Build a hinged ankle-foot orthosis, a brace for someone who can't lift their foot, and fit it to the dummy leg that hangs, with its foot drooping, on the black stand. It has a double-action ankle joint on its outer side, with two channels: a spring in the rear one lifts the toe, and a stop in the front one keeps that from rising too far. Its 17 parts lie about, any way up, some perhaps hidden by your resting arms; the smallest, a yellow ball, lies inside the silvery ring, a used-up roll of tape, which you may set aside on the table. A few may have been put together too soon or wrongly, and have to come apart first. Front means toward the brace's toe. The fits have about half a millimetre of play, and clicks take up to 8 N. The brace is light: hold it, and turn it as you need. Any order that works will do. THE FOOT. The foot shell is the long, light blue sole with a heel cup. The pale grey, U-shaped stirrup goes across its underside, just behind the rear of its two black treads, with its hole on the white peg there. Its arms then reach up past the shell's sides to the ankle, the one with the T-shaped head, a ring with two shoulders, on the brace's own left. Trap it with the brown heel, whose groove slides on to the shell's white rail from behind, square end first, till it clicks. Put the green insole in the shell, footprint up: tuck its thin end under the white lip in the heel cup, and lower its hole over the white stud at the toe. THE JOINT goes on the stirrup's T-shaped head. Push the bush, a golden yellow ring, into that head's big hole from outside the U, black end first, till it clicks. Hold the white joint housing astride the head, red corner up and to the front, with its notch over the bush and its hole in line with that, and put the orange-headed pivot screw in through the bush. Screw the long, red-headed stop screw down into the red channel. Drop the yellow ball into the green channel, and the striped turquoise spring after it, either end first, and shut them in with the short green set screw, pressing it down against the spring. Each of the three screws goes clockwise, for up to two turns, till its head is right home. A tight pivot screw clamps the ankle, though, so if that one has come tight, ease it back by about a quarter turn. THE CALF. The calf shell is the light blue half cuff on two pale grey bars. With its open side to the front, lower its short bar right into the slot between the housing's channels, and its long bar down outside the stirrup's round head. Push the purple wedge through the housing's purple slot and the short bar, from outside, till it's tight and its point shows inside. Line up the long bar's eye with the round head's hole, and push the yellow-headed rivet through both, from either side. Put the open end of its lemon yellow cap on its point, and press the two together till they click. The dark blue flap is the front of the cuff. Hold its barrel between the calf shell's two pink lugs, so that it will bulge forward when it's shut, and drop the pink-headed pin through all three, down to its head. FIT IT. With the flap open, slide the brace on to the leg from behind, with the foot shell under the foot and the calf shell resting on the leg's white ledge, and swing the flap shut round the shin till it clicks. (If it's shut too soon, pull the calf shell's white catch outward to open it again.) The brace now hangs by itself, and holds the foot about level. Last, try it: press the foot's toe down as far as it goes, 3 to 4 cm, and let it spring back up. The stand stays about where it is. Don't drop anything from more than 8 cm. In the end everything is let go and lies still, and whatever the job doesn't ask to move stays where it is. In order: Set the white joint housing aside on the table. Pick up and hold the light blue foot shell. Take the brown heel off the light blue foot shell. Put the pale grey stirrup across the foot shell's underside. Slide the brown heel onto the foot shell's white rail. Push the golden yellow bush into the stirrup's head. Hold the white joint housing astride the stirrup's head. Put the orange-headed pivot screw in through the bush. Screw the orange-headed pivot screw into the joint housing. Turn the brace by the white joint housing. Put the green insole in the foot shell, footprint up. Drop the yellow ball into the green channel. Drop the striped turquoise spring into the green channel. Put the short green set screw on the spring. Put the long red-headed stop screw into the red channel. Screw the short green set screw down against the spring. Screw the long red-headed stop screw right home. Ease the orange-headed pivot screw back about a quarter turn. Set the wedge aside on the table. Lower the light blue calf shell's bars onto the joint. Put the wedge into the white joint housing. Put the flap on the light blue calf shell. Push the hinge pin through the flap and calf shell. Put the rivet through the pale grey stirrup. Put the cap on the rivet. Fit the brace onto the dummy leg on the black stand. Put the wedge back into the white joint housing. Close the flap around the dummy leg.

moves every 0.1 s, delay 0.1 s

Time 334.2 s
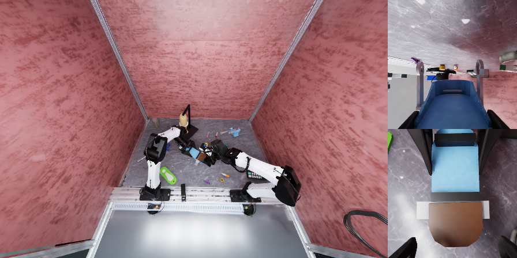C549 R520686341445577532551501586083 L502695351568560457552502585068

R499498501
hold
hold
L499499503508501497490
L497498506515501494490
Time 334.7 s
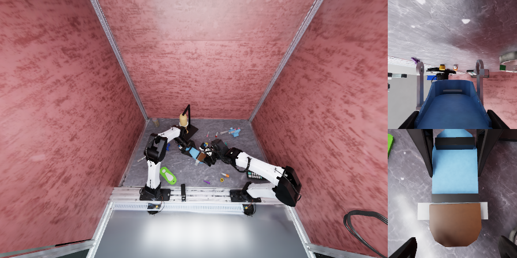C549 R520686341444577532551501586083 L502695351568560457552502585068

L498495508523502492490
L499489513529503490490
L500487518533503489490
L500489521534503489490
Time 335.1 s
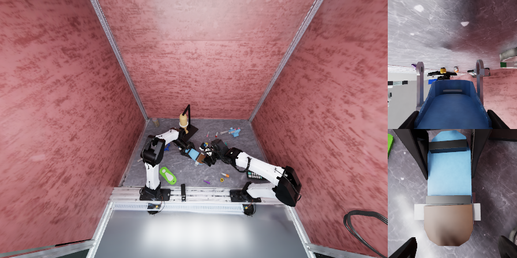C549 R520686341444577532551501586083 L501695350571561466553485583068

L500492521534503490490
L500492522535503490490
R513498495 L500490522536504490490
R526495489 L500488523537503490490
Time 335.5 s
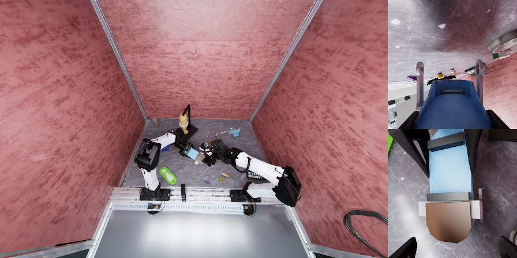C549 R520685342444577532551501586083 L500695350576561478553463576068

R538494482 L501488523537503490490
R544500475498499497500 L501488522537503491490
R537509475496498495500 L502487523533502492490
R536518472492499492500 L501486523533502492490
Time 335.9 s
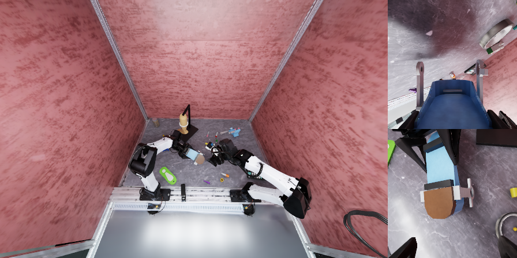C549 R531677339442573537553499585083 L499696350579560488552444565068

R538524469490500490500 L501485523534502492490
R534525471490500490500 L501485522531502493490
R530531468487502486460 L501484522534502493490
R526538465484503483460 L500483522537502492490
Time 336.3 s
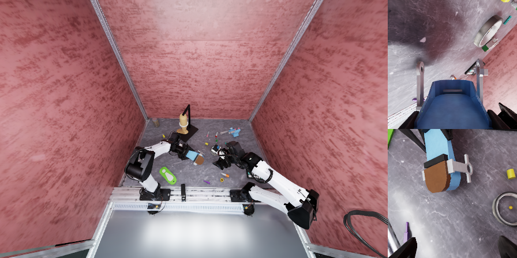C549 R540679332446577535554499584065 L499696350582557496550433555068

R525546463481506479477 L499484520541501491490
R525549464481509477500 L498483520542501491490
R525549466481511475500 L498483521543501492490
R526549468481513474500 L498482522544500492490
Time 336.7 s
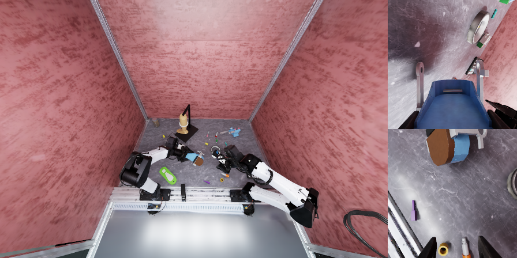C549 R543688323460589524557503582042 L497697347586551506545419537068

R524538477486511480500 L499481524538500494490
R524534478488511481500 L499480525537499494490
R524531479489510482500 L499480526536498495490
R522532477489508482500 L498480523535498495490
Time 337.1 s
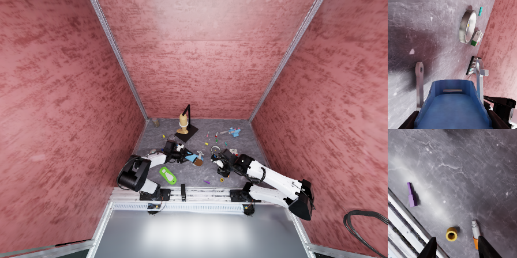C549 R546695317474595515563505577042 L496698346589544513542411520068

R521528481490506484500 L499478523531498496490
R521524483492506485500 L499477524530498496490
R520522484493505486500 L499476524529497496490
R520521484493504487500 L499477522528497496490
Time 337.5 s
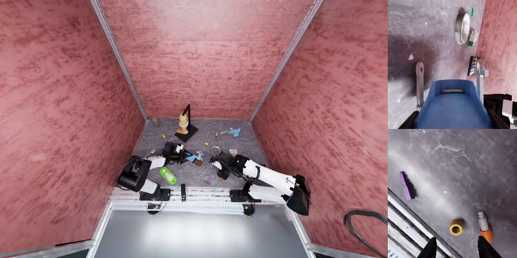C549 R547700314483598510567504574042 L496698346590541517539409510068

R520521484493504487500 L499477522528497496490
R521521484493504487500 L499476522527497496490
R520521483493503486500 L499476523527497496490
R521520483493503486500 L500475523527497496490
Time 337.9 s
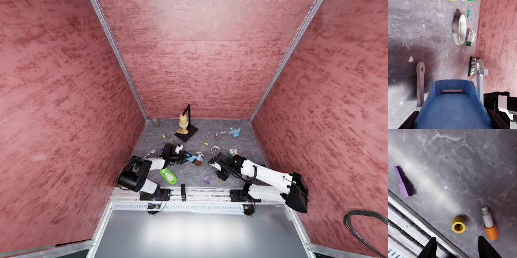C549 R548702312487599507570504572042 L495699345590538519538408504068

R520518485494502487500 L500475523526497496490
R520515488495502489500 L501475523524497497490
R520513489496501490500 L501476523522497497490
R519513489496501490500 L501477523521497497490
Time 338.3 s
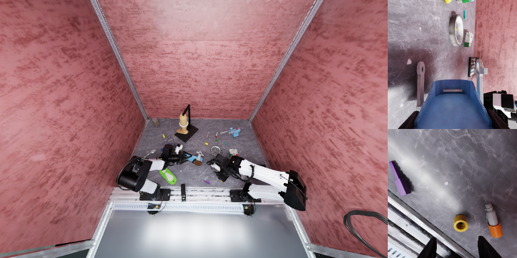C549 R549704311490599505571504571042 L495698345591536521537407499068

R519513489496501490500 L501477523520497497490
R519512490496501490500 L501479521519497497490
R516510491497500492500 L502480517516498497490
R511505495498500495500 L502482514514499497490
